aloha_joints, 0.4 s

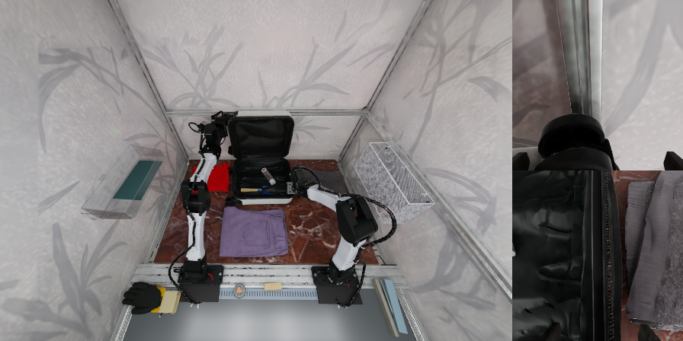R joints 22 105 67 -16 13 16, 438 -166 84, 62 1 -79, 3 -100 1, 53. L joints -4 137 130 14 3 -89, 698 245 375, 98 -12 14, -14 0 99, 91. Camera -113 46 892, 64 1 -77, 1 -100 -1
[-0.075, 2.391, 2.268, 0.252, 0.048, -1.561, 0.98, 0.391, 1.833, 1.168, -0.279, 0.227, 0.280, 0.57]

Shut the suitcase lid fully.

[-0.075, 2.420, 2.321, 0.171, 0.047, -1.561, 0.50, 0.383, 1.874, 1.202, -0.265, 0.206, 0.257, 0.12]
